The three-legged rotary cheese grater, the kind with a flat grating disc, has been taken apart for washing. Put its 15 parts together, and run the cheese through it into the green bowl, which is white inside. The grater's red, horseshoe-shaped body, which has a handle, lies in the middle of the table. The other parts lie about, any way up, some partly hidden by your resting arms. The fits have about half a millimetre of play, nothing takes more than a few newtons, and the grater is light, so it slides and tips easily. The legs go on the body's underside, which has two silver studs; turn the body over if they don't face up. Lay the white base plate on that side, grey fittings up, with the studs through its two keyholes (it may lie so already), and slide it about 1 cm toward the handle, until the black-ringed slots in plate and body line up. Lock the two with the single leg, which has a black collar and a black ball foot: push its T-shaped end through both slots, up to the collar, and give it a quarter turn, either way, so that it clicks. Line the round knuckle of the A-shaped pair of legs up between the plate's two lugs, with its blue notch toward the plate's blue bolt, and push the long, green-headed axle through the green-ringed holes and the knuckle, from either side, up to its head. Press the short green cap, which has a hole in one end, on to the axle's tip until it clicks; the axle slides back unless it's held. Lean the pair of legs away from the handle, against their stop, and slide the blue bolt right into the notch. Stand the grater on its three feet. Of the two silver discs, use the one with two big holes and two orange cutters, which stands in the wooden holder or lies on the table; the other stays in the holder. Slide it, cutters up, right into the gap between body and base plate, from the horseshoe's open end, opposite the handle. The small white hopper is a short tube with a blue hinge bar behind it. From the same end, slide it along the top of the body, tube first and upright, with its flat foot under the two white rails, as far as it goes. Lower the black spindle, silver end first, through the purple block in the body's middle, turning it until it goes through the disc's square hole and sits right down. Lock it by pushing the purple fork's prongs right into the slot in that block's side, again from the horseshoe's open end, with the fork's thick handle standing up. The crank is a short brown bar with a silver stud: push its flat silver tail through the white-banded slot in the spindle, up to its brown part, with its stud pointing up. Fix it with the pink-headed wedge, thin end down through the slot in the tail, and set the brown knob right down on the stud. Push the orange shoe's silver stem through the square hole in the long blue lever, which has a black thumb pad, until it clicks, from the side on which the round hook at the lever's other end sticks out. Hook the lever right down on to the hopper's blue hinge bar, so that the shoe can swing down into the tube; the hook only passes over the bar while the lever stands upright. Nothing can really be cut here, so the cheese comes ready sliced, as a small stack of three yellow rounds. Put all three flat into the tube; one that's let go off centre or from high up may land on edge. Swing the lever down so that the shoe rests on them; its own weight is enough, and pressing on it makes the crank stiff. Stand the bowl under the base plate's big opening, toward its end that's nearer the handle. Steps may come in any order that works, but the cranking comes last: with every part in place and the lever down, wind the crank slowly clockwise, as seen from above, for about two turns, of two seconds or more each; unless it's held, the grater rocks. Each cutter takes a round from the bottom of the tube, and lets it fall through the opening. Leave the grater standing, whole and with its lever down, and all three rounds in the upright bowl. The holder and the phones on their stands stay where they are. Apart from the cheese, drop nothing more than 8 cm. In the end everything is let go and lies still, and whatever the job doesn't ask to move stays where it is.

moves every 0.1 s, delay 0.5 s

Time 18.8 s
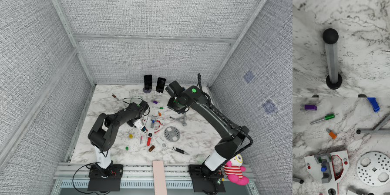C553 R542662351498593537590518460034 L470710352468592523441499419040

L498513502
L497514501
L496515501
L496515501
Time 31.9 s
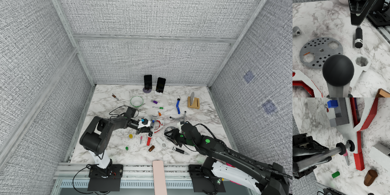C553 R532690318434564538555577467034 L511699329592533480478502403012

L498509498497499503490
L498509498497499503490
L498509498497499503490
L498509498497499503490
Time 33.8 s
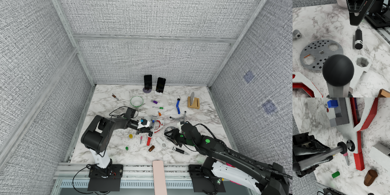C553 R532690318434564538555577467034 L511699329593529479477504403012

L498507500497498504490
L498506500497498504490
L498506499497498504490
L498505499498499504490
L498503499498499504490
L499500500499499503490
L499498500
L499496500499499502490
L499494500
L499492501500499501490
L499490501501500500490
L500488501
L500489501
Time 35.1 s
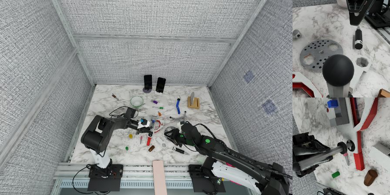C553 R532690318434564538555577467034 L511699329593529479477504403012

L501489501
L501489502
L502486502503500497490
L503483502504501495490
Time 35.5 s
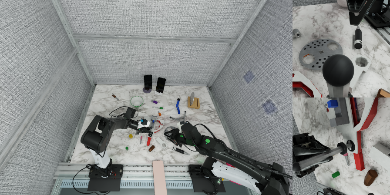C553 R532690318434564538555577467034 L511699329593530479477502403012

L503483502504501494490
L503483502504501494490
L503483502504501494490
L503485502504502495490
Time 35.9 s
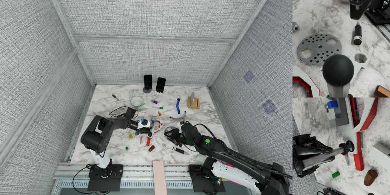C553 R532690318434564538555577467034 L510701328592534479478499402012

L503488502504502495490
L503490502503502495490
L502492502502502496490
L502495501501501497490
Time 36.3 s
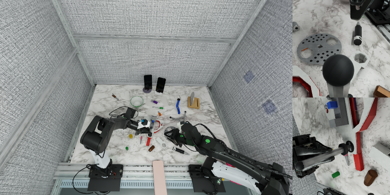C553 R532690318434564538555577467034 L510700328592533480479499402012

L501497501
L501498501
hold
hold
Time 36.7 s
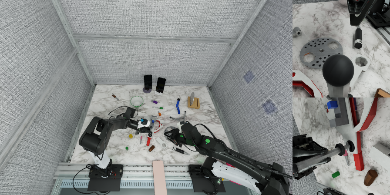C553 R532690318434564538555577467034 L510698328593531480478502402012

hold
R501501502 L500500501500500501490
R502502503 L500498501499499502490
R502502503 L499499500498499503490
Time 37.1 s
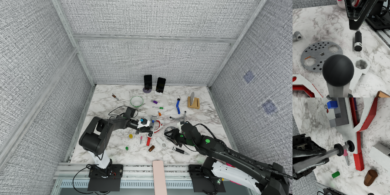C553 R532690318434564538555577467034 L511697328593530479477504403013

R501501502 L498500498497499504490
R501501502 L498502497497498505490
L498503497497498506490
L497504498498498506490
L498506499498498506490
L498507500498498505490
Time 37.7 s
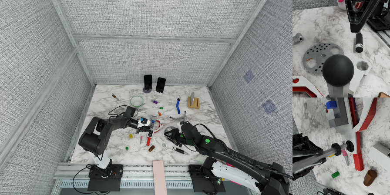C553 R532690318434565538556576467034 L511695329593530479477504403013

L498507500499498504490
L499506500499499504490
L499505499499499503490
L499503499
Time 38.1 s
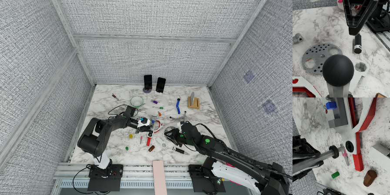C553 R532690318434565538556576467034 L511694329593530479478502403013

hold
R501502499
R501502499
R501502499
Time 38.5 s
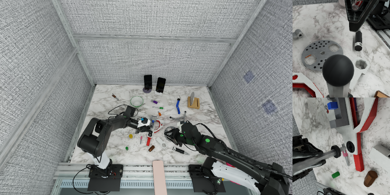C553 R532690318433564538555577468034 L510696329592533480479500402013

R501502499
R501502499
R501502499 L500503499500501499490
L500505499
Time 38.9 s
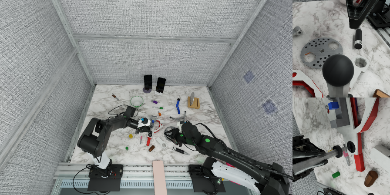C553 R532690318433564538555577468034 L510696329592534480479500402013

L500506499
L500508499
L500510499
L500510499
L500510498
L500510497
L500510497
L499510497
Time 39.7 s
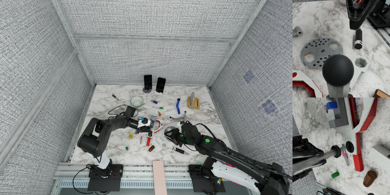C553 R532690318433564538556577468034 L510696329592534481479501402013

L499510497
L499509497
L500504498
hold
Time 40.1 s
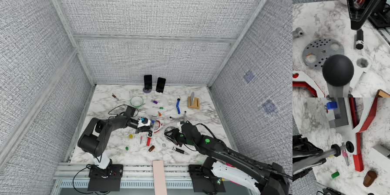C553 R532690318433564538556577468034 L510696329592534481479502402013

hold
hold
hold
hold
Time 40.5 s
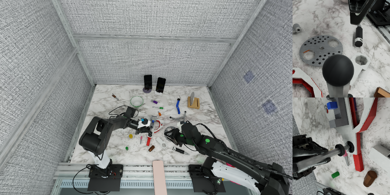C553 R532690318433564538556577468034 L510699329592534480479499402013

hold
hold
hold
L500502499
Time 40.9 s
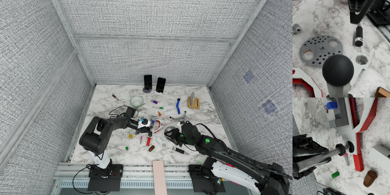C553 R532690318433564538556577468034 L510699329592534480479500402013

L500503499
L500505500
L500506500
L500507500
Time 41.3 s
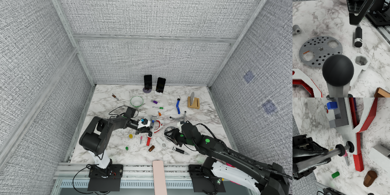C553 R532690318433564538555577468034 L510699329592533480478500402013

L500507499
L500505500
L500504500
L500502501
L500502501
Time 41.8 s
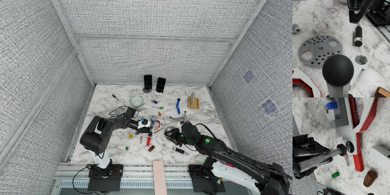C553 R532690318433564538555577468034 L510700328592533479478500402013

hold
L500502500
hold
hold
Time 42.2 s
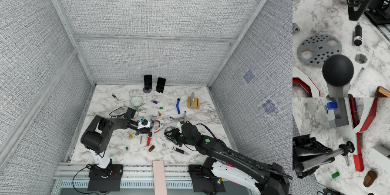C553 R532690318433564538555577468034 L510701328592533479478500402013

hold
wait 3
L499505502499501500490
L498507503498503499490
L498507503498503499490
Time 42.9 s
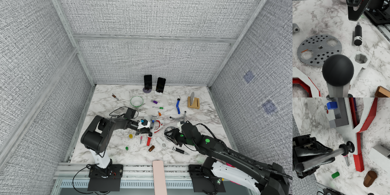C553 R532690318433564538555577468034 L510701328592533479478501402013

L499502502499502498490
L500498501500502497490
L500501501
L500503501
L500502501
L499502502
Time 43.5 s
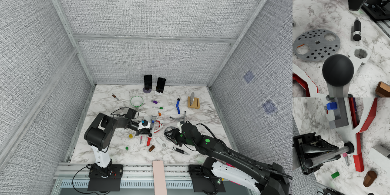C553 R532690318433564538556577468034 L510705328591533477476499403013

L498502502
L498502502
L498503502
L498502502
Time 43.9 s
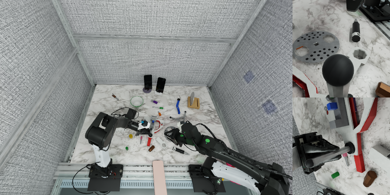C553 R532690318433564538556577468034 L511705328592531476475499403013

L499502501
L499502501
L499502501
L499502502
L499502501
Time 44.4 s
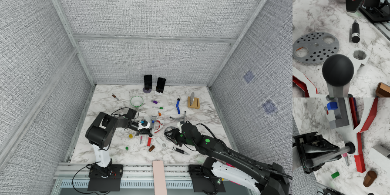C553 R532690318433564538556577468034 L511705328592530475474500403013

L499502501
L499502501
L499502501
L500502501500495501490
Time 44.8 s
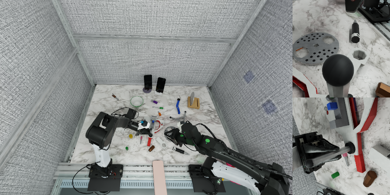C553 R532690318433564538556577468034 L511705328592530475474499403013

L501502500500491501490
L501501500501485501490
L501501501500480501490
L501501503498475502490
L502501504497471502490
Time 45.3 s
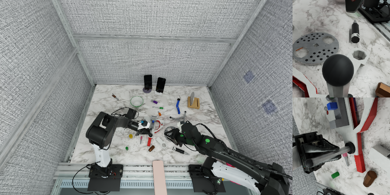C553 R532690318433564538556577468034 L511705328592530475474499403013

L502500505496469501490
L502500505495468501490
L501500506495467500490
L500500507496467500490
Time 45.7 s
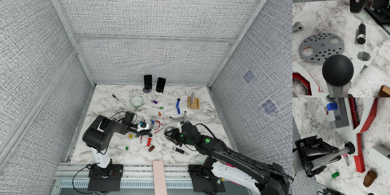C553 R532690318433564538556577468034 L510705327595529490488503401013

L498500508497466499490
L497500508497466499490
L496500508497466499490
L494500507497466499490
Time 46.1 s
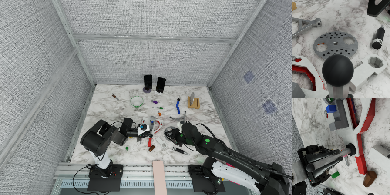C553 R532690318433564538556577468034 L511705327595529514514502401013

L492500507497466499490
L490501508497466499490
L489501508497466499490
L488501507498466498490
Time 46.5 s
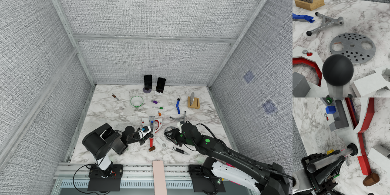C553 R532690318433564538556577468034 L512705327586529541542501409013

L489501507498466498490
L488502507498466498490
L488502507498466498490
L488502507498466499490
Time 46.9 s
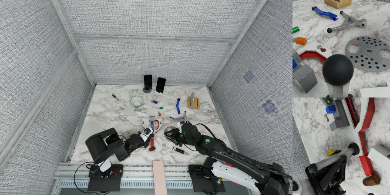C553 R532690318433564538556577468034 L513705328571530564567501425013

L487502506498466499490
L486502505499466499490
L486502504500475499490
L485502503500483499490
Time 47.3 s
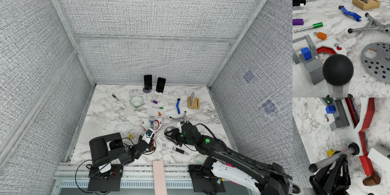C553 R532690318433564538556577468034 L513705328550530581585500448013

L486502501500491499490
L488502500500494500490
L488502500501495500490
L489502500500496500490
